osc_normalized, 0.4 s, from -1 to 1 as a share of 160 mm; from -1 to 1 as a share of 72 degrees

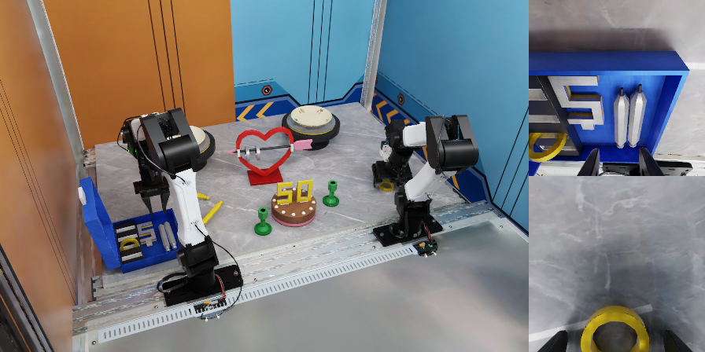R 202 -357 14, 33 -9 -94, -26 -97 0, 74. L 241 375 74, -28 2 -96, 3 -100 -3, 32. Camera -760 404 920, 75 -26 -60, -33 -94 0

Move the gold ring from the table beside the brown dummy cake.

[-0.001, 0.001, 0.001, 0.000, -0.001, 0.000, -0.57, -0.003, -0.001, 0.000, -0.002, -0.002, -0.002, 0.32]
